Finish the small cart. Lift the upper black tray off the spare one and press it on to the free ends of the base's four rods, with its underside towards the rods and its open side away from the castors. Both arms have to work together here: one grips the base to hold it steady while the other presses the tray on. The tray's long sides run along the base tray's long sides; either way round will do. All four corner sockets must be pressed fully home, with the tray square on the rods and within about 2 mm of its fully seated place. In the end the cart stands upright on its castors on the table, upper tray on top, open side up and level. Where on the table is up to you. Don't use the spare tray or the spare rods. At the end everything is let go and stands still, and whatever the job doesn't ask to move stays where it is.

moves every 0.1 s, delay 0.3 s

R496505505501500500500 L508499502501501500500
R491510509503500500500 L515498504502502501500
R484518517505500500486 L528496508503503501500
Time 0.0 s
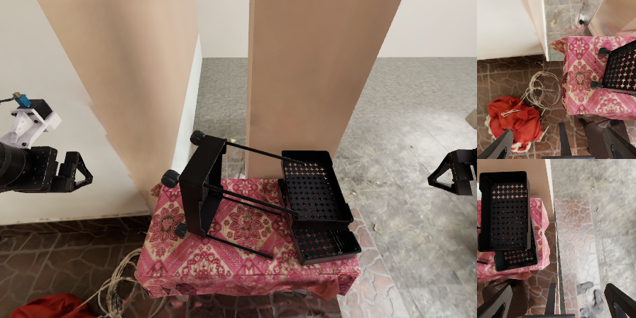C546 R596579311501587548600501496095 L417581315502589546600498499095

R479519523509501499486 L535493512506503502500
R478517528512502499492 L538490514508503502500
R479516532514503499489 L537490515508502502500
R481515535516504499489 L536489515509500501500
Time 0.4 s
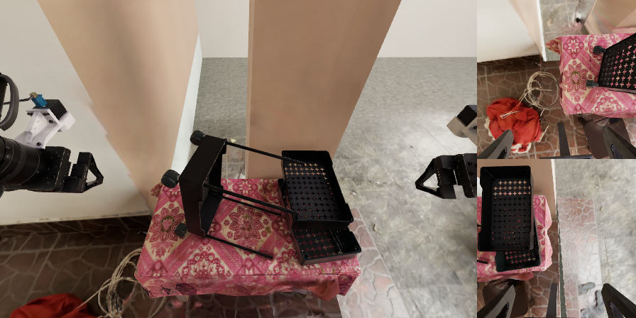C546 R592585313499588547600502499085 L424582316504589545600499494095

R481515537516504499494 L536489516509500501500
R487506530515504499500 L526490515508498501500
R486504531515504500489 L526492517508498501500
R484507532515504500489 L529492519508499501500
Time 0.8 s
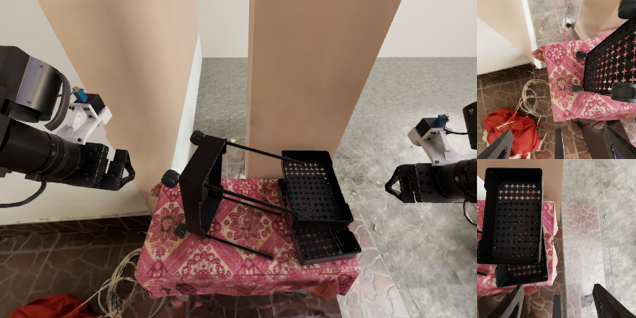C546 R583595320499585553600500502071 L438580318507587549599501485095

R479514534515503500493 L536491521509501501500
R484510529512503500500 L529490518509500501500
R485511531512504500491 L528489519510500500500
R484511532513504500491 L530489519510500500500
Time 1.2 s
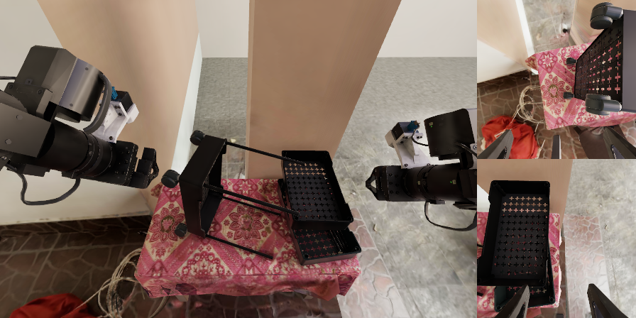C546 R577601327500580560600499502060 L449581321507585552598503481095

R480518533512503500495 L538490521511501500500
R485512526510503501500 L530490518509500500500
R487510527510504501500 L526493518509499500500
R487507526510504501500 L522493517509499499500
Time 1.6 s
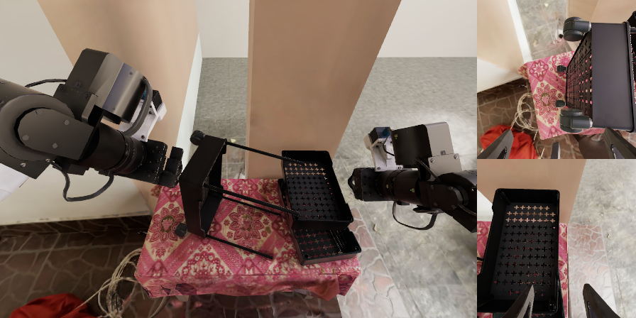C546 R571608334500575566600498502051 L460581324508583555597506476095

R485511526509503501500 L522494516509500499500
R486513522507503501500 L523495515508500499500
R492506516506503501500 L514496513507499499500
R494502514506503501493 L511498511506499499500
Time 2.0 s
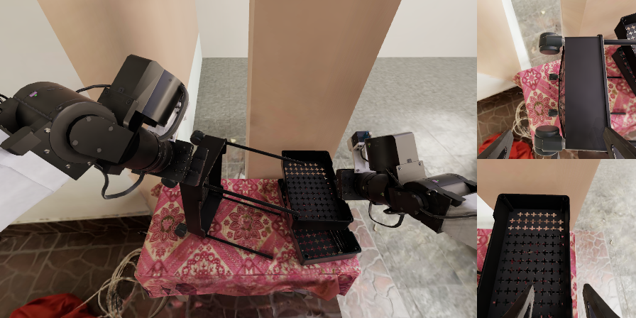C546 R566614341500571570600498502051 L469582327509581559596509473095

R495501513506503501493 L509498510505498499500
R494505512505502501500 L509500508504499500500
R494507510503502500500 L509501508504499500500
R495506509503502500500 L508502508504499500500
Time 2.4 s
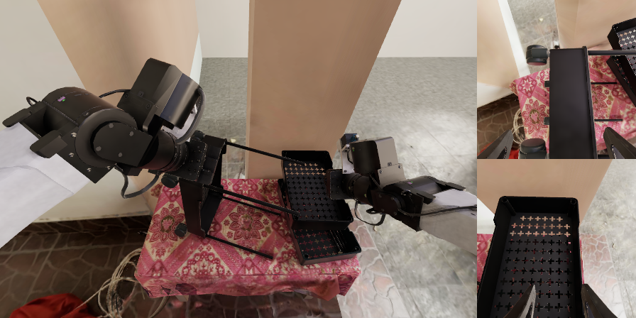C546 R563618345501569572600498501046 L474583329510578562595510472095

R495504509503502500500 L507502508503499500500
R495503508504502501500 L507501508503499500500
R496503507503502501500 L506501508503499500500
R497502506503502501500 L506500507503499499500
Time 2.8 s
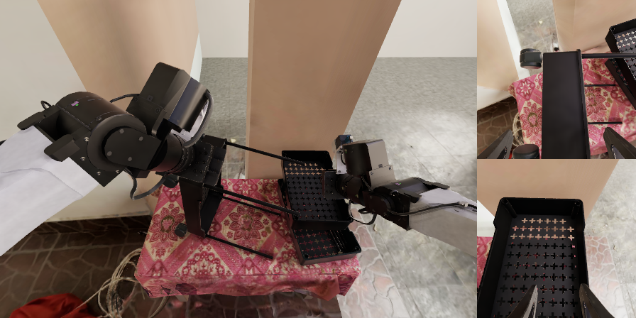C546 R561620347501568573600498501044 L476584330511577563595510471095

R498501505502502500500 L504499506503498499500
R499501504502502500500 L503499505503498499500
R499500503 L502499505503498500500
R500500503 L502499505
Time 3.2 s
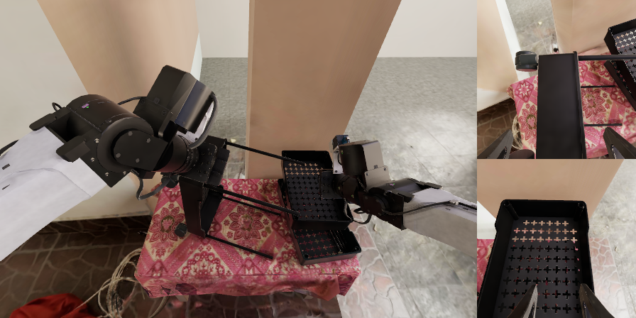C546 R560621348501567574600498501044 L478584331511577563595511471095

R500500503 L501498505
R500500502 L501498504
L501499503
hold
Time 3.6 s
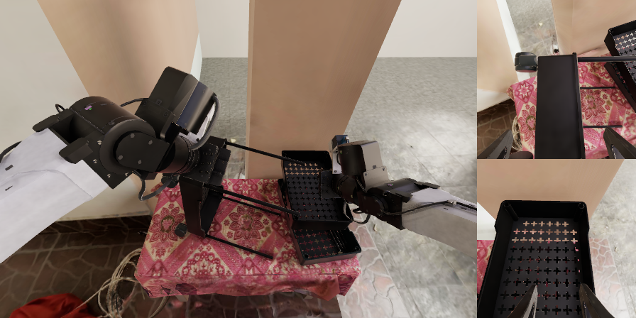C546 R560621349501567574600498500044 L478584331510576564595511471095

hold
hold
hold
hold
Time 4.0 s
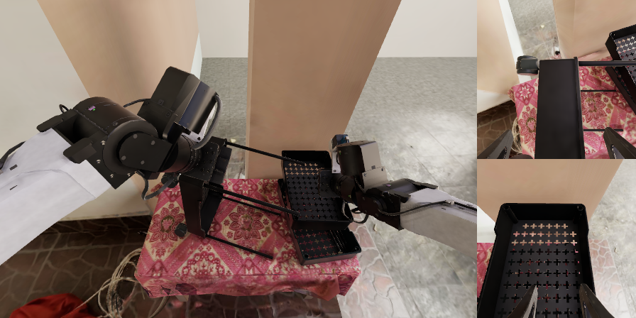C546 R560621349502566575600498499044 L478584332510575565596511473095

L501504503
L502509507500500499500
L504517513500500498490
L505523518500501498490
L505521519500501498483
L504516519501501498488
L504507513501502498493
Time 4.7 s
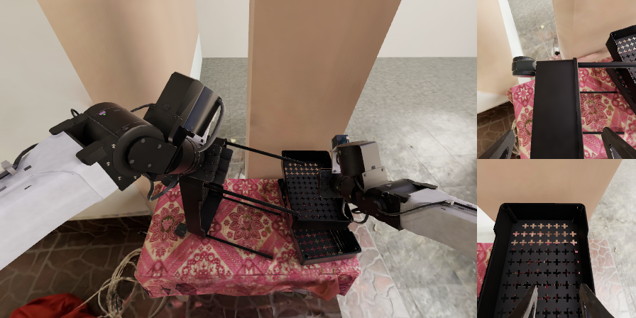C546 R560621349502566575600498499044 L479587334510575565596511473088

L503502508501502498500
L502500504501502499495
L500500502500502499495
L499501502
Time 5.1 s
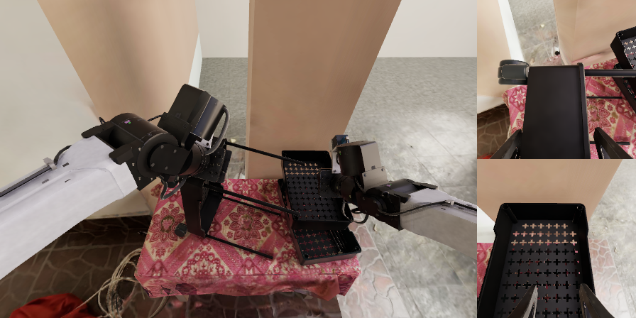C546 R560621349502566575600498499044 L480593338510575566596510474075

L499502501
L499502500
L500502500
L500501499500501500493
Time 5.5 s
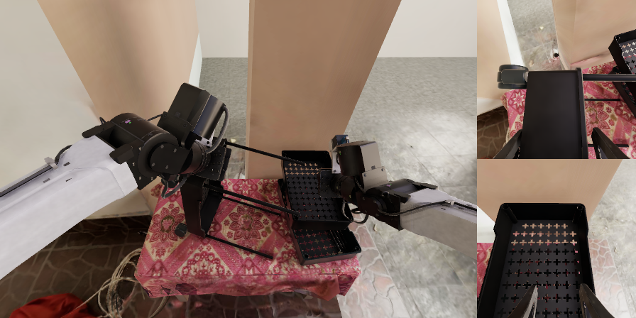C546 R560621349502566575600498499044 L481592339511574566596510474070

L500500500500501500493
hold
L500498500
L500498500
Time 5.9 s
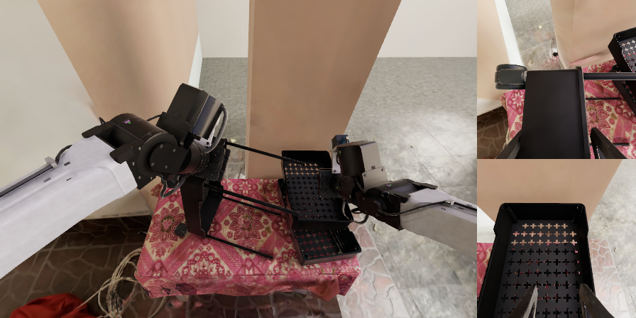C546 R560621349502566575600498499044 L481593339512575565596510472066

L500498500
L500498500501499500460
L500498500501499500460
L501498499500500499460
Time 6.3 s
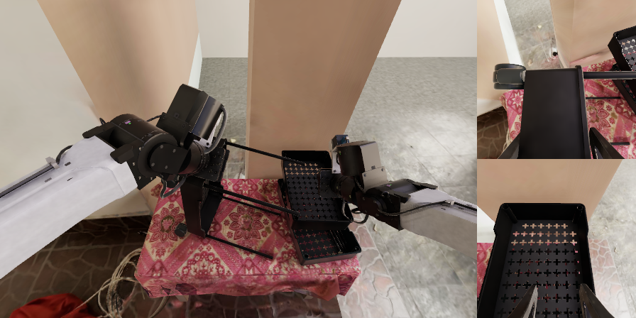C546 R560621349502566575600498499044 L481594339512575565595510472064

L501498499500500499460
L501498499500500499460
L496494499
L492490499
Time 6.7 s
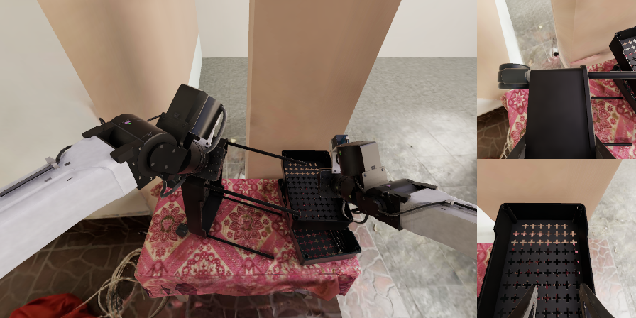C546 R560621349502566575600498499044 L480593340511575566596510472053

L478484500499500496490
L466478501499500493490
L469479499499500494490
L472478499499501490490
L480478500498503483490
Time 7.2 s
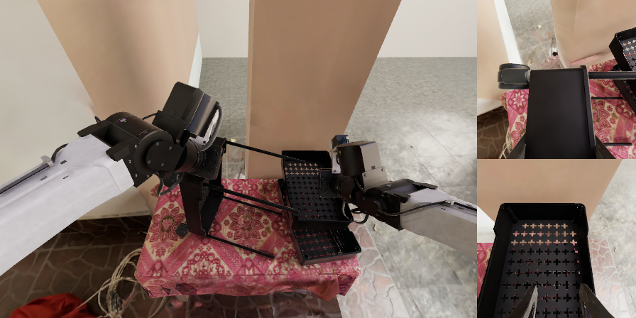C546 R560621349502566575600498499044 L478593340513575564596507472053

L483477502498503476490
L483478503498503472490
L490482502498504470490
L496485501498505469490
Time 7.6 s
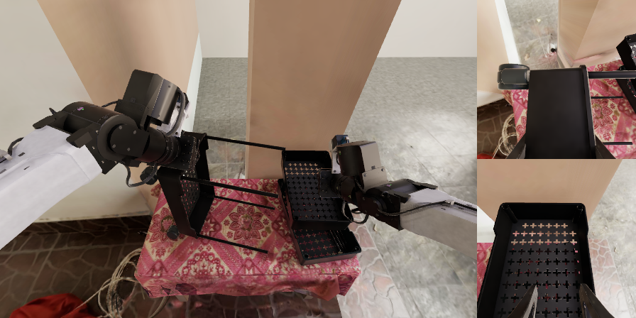C546 R560621349502566575600498499044 L466591342518577561597496476053

L500489502498506467490
L504493503498506466490
L506498503498506465490
L508502503497506465490
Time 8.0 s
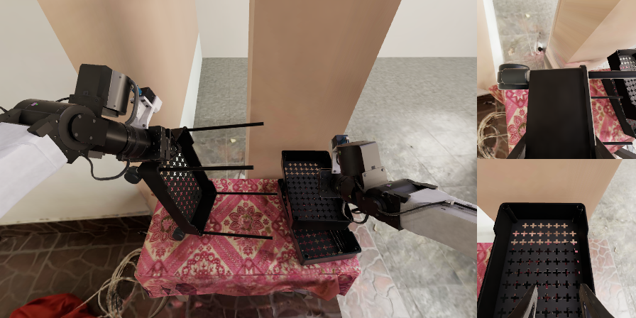C546 R560621349502566575600498499044 L457591344533575557594473481053

L509507504497506465490
L509510505496506466490
L509514508497505466490
L509517509497505466490
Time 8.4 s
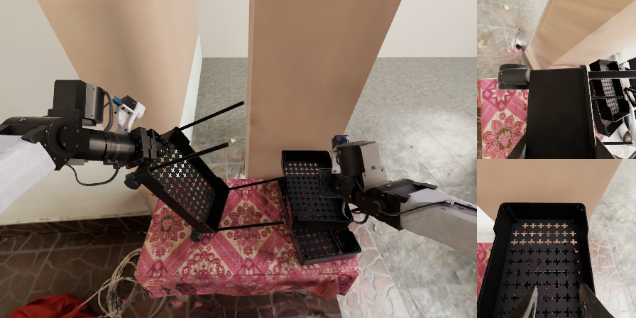C546 R560621349502566575600498499044 L453595346553565555583446484053

L508521508497505466490
L508523508497505466490
R492501500 L508525508497505467490
R484501501 L508526508497504467490
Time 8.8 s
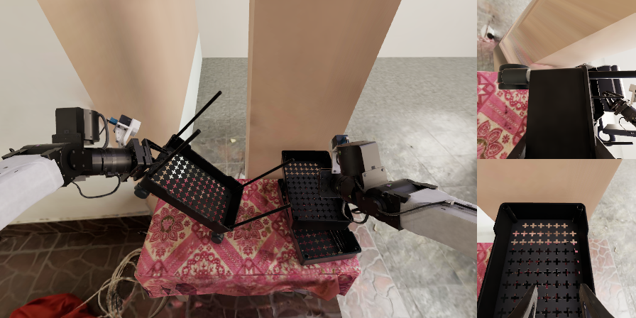C546 R560621349502566575600498499044 L452604348569551552564424489053

R486501501 L508511506500504476490
R479499503 L506508505502504478490
R472494505503504501500 L505506506503504479490
R467492506503504501500 L505507505503505479490
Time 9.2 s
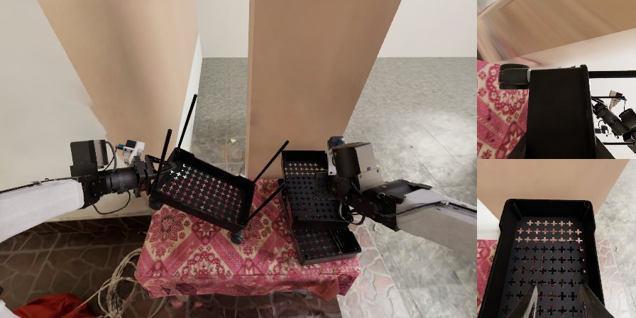C546 R557622348501567574600498501044 L453617350580535549542409496053

R464492507503504501500 L505509503502505478490
R468493508503506501500 L505507503503505479490
R472494508503506501500 L504503502504505481490
R479500511503506501493 L504495499505505485490
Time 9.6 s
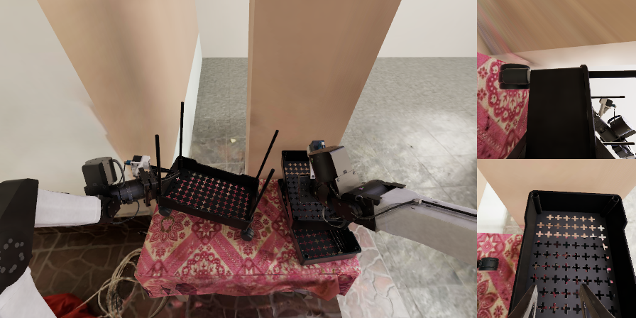C546 R546625348499568573600497504044 L454629352584520550522402503053

R489504513503506501493 L503486497507505489490
R495505515503506501500 L503482497508505493490
R497503515504505501491 L503483497507505495490
R497497516505504502491 L502486497505504497490
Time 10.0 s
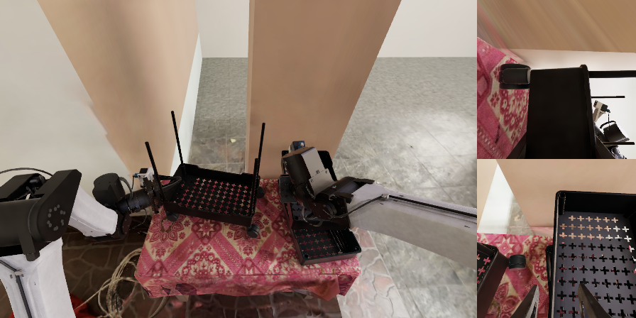C546 R536627349499568573600497503039 L455637354586508550505400507053

R497494516506503502495 L501488499504503498490
R498493516506503502500 L500490500504502499490
R499493515506503502500 L500491500503502499490
R500494514505503502495 L500492500503502499490
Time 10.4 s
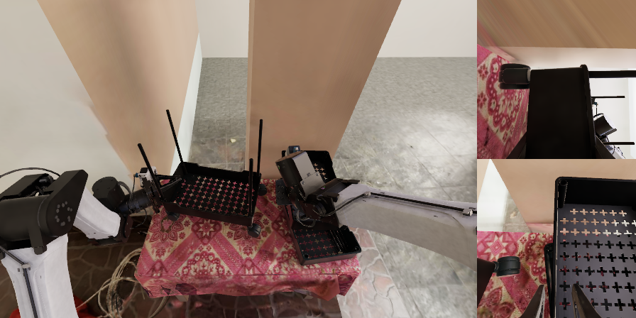C546 R535633350502570571600496501029 L455635353587502548501400503053

R500495514505503502495 L500493501
R500495513505503502500 L499495501
R500494512505502501500 L499498501
R501492510504502501500
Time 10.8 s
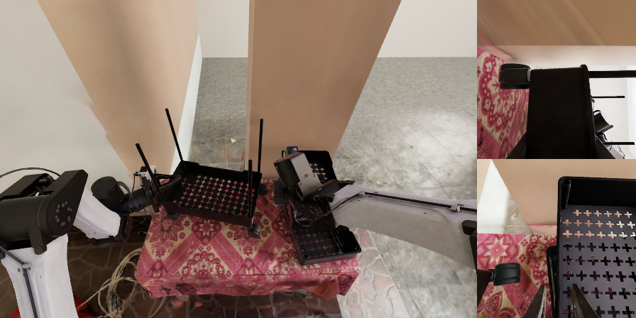C546 R534634351501569572600497501026 L455633353588500547500400501053

R502492509504502501495 L499502501
R502492509504502501495 L499502501
R502492509504502501500 L499502501
R502493507503502501500
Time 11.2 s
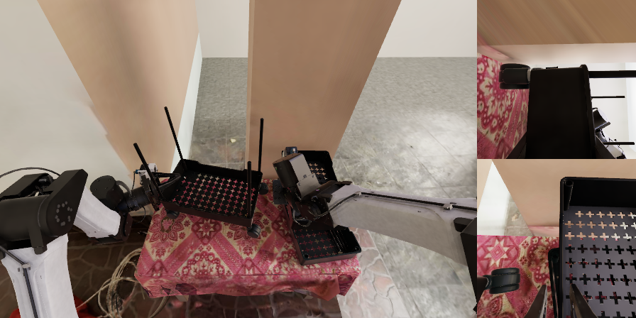C546 R534635352501568573600497501023 L456632353589499546500400499053

R502495506502502500500
R501496504
R500497502501501500495
R500499500500501500495
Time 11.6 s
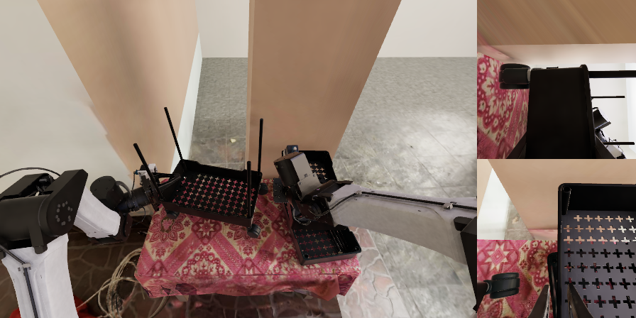C546 R534634354501567574600498500020 L455632353589499546499400500053

hold
hold
hold
R500502499
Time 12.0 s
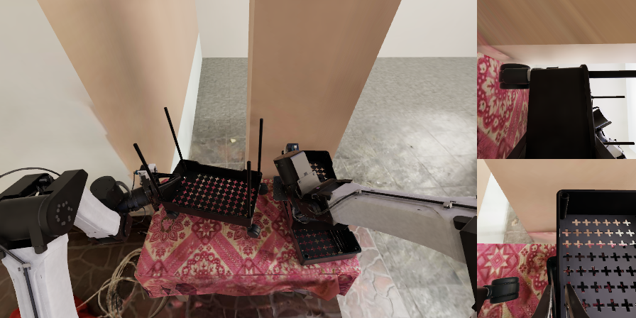C546 R534633355502566575600498499015 L455632353589499546499400500053

R500502499499500500484
R500502499499500500484
hold
hold
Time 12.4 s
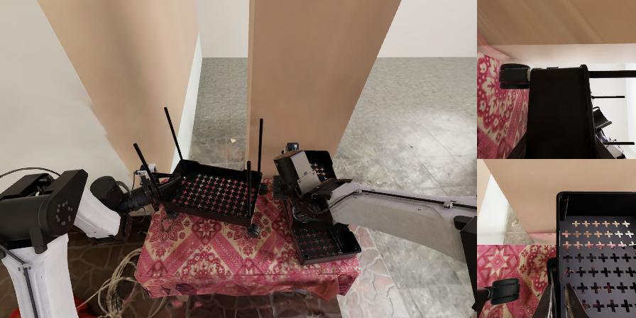C546 R534632355502566575600498499010 L455632353589499546499400500053

hold
hold
hold
hold
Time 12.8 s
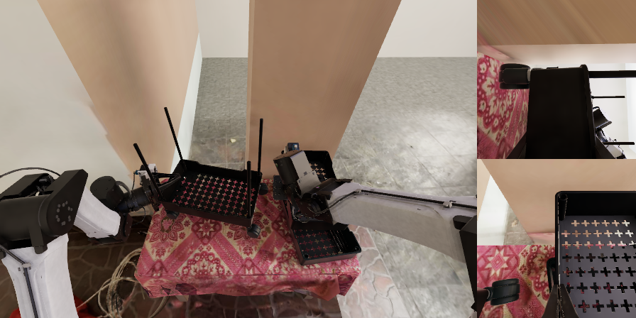C546 R534632355502566575600499498003 L455632353589499546499400500053

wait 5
R501494498500499500497 L492500500500501500490
R501488497500498500497 L485501499500502500490
R505475492500494499497 L482503497500506500490
R509461487500490499497 L484505494499511500490
R511453484501488500497 L490506491499514500490
R512445483504486501497 L510506489498514500490
R512446481504484501497 L527506488497514499490
R513451478503482500497 L538506489497513499490
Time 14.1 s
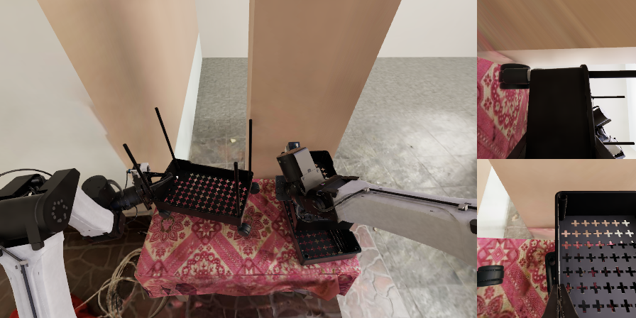C546 R535629352500569572600497503003 L448633355589499545500400498053

R509463482503485500497 L534505491498511499490
R509464481503484500497 L529503492498508500490
R508463479502482500497 L523500495499505500490
R511456476503481500497 L521500496499504500490
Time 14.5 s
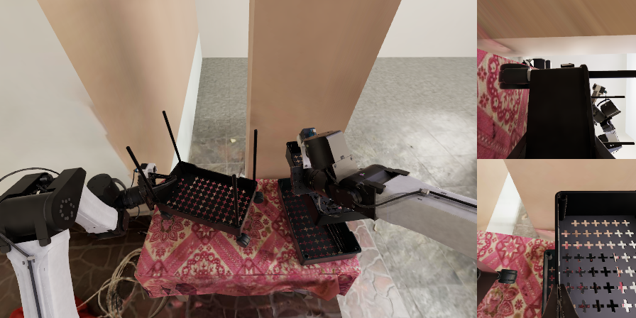C546 R540615348489568573599499516003 L454635353594499535500400499053

R508458482505484501497 L517499498
R505451483506483502497 L513499498
R504448483507482502497 L508499499
R508443480506480502497 L504499500
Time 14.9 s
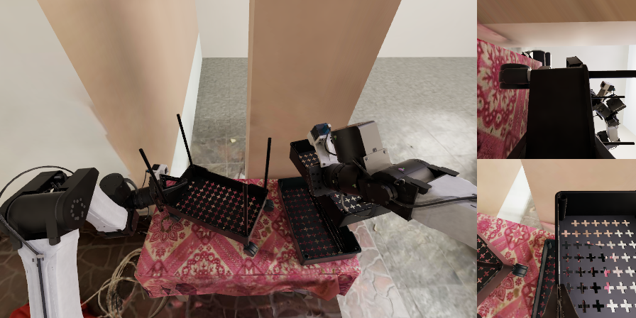C546 R544610342481571568596499528003 L460636351596499529500400499053

R506449482507484502497 L504499500
R505449480507483502497 L503499500
R504452477506481502497 L503499499
R506449475506479502497 L503499499
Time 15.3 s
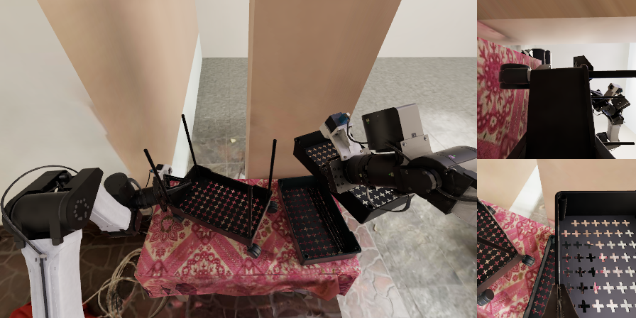C546 R549598337471571564591500542003 L463636351596499528500400499053

R506454480507483502497 L503498499
R504453477507482502497 L502498499
R502457475506481502497 L501498499
R502457476506481502497 L500498500
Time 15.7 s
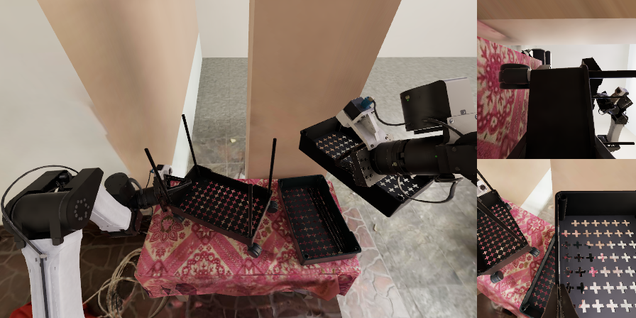C546 R553587333462571559585501553003 L463637351596500528500400500053

R502463480506483502497 L500498500
R499474483504485501497 L500498500
R497480485503485502497 L500498500
R497482488503485502497 L500498500
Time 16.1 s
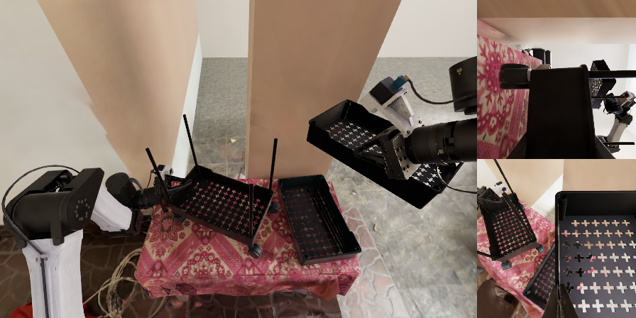C546 R556575327454569556577500564003 L463637351596500528500400501053

R497481490504486502497 L500498500
R496481490505487502497 L500498500
R496482490505487502497 L500498500
R496482490505488503497 L500498500
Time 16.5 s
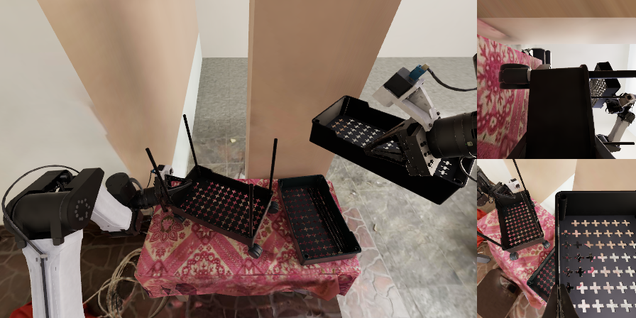C546 R558571324448570550570501571003 L463637351596500528500400501053

R496482492505489503497 L500498500
R495485492505484503497
R494487493505478503497
R494489494505479503497
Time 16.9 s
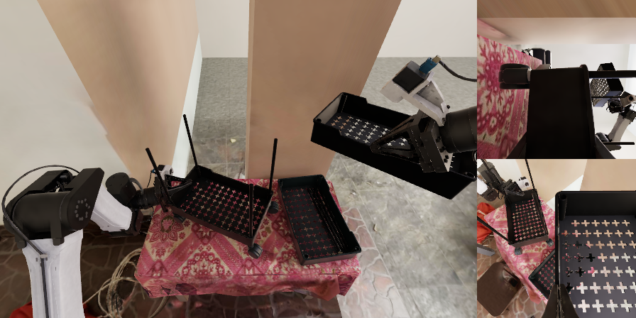C546 R559569323444570545564501577003 L463637351596500528500400501053

R492492493504482503497
R491492490504487504497
R491489490505491504497
R493488493505494505497
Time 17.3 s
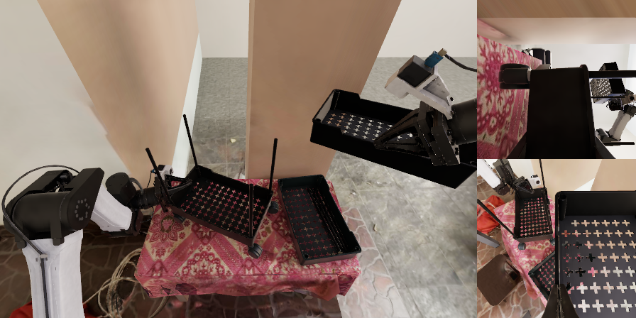C546 R559567323439570537553501585003 L463637351596500528500400501053

R494488495505496504497
R494487497505497504497
R495489498505497504497
R496491498504498503497
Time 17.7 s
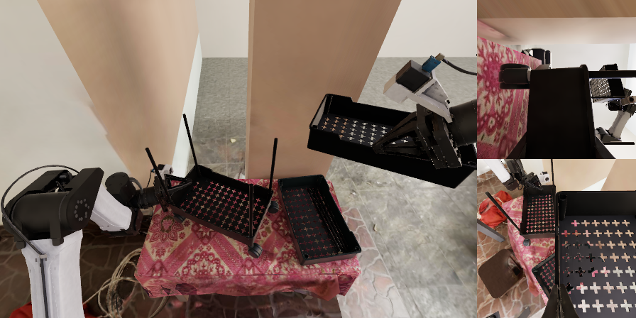C546 R558568322436570532547502588003 L463636351596500528500400500053

R498494498503499502497
R499496499
R500497499
hold
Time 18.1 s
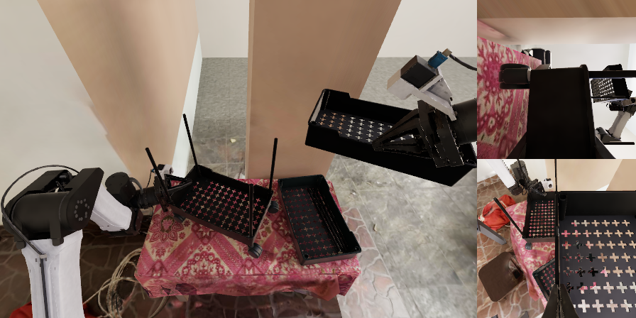C546 R557566321433567532544501590003 L463636351596500528500400500053

hold
R501503501
R501503501
R501503500
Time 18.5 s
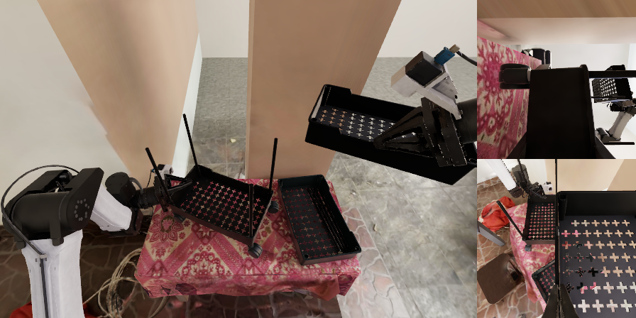C546 R557564321433566534544499590003 L463636351596500528500400500053

hold
hold
hold
hold
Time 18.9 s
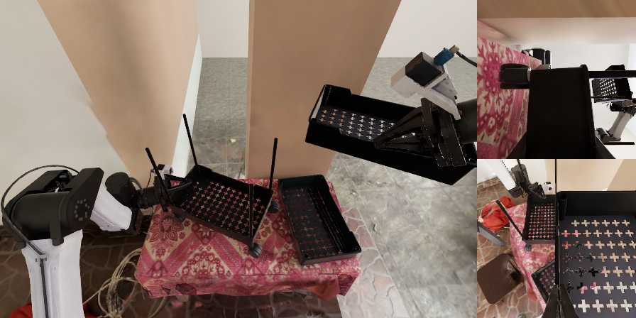C546 R557565321433566533544499590003 L463636351596500528500400500053

hold
R492500500 L500502500
R484500501 L500503500500500501490
R471500501 L500506500501500502490
R461500502 L500508500
R458499504 L500509500501500503490
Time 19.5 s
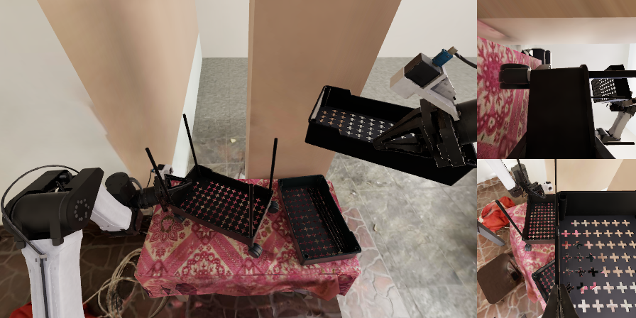C546 R556565321432566533544500590003 L463636351596500528500400500053

R459499507501504499497 L500508500
R460499510501505499497 L500508500
R459499511502505499497 L500507501
R471498512502506499497 L500506500500500501490
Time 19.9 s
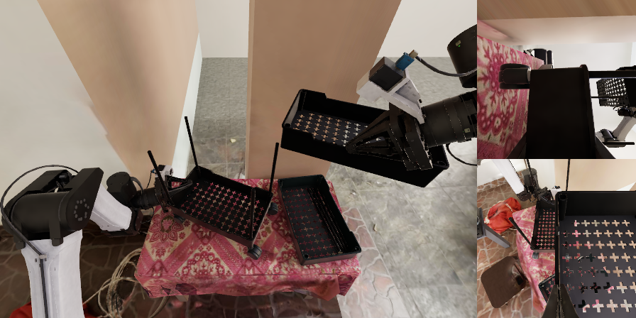C546 R543566319431566529540501592003 L463638351596501528502400499053

R470500513502506499497 L500506500
R467502515501506499497 L500507500
R459504516501505499497 L500507500
R465504515501504499497 L500507500
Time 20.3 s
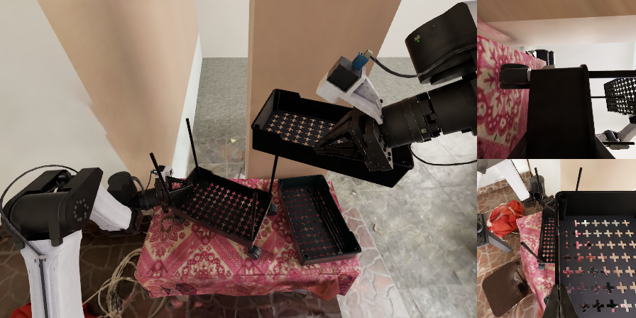C546 R530565318431566529539500592003 L463639351596502529503400498053

R465501518502506499497 L500507500
R464496517504506500497 L500507500
R457494517505506500497 L500507500
R463495514504504500497 L500507500
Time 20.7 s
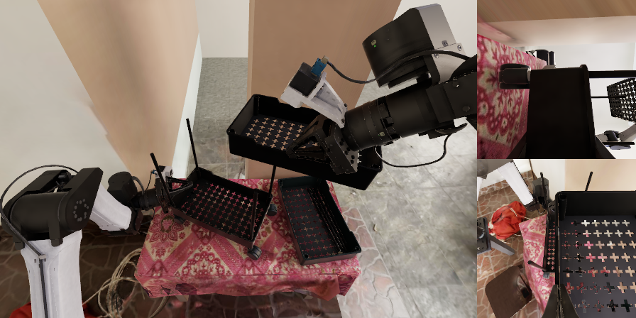C546 R519567318431568527539502592003 L463639351596503529503400498053

R464497516503505500497 L500507500
R462498517503506500497 L500507500
R456498516504505500497 L500507499
R462498513503504500497 L500506499
